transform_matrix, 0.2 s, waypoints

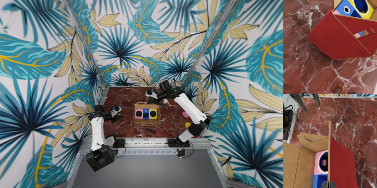R 260 -9 331, 0 78 -63, 100 0 0, 2. L 197 235 214, 41 -72 -56, -87 -50 0, 44. Camera -105 62 890, 63 -2 -78, -1 -100 2
right matrix: 0.003 1.000 -0.001 0.260 0.627 -0.001 0.779 -0.009 0.779 -0.003 -0.627 0.331; gripper: 0.002
left matrix: 0.279 -0.866 0.414 0.197 -0.487 -0.499 -0.717 0.235 0.828 -0.002 -0.561 0.214; gripper: 0.044

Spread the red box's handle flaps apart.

right matrix: 0.000 1.000 0.002 0.251 0.622 -0.001 0.783 -0.009 0.783 0.002 -0.622 0.318; gripper: 0.000
left matrix: 0.279 -0.866 0.414 0.196 -0.487 -0.500 -0.716 0.235 0.827 -0.002 -0.562 0.213
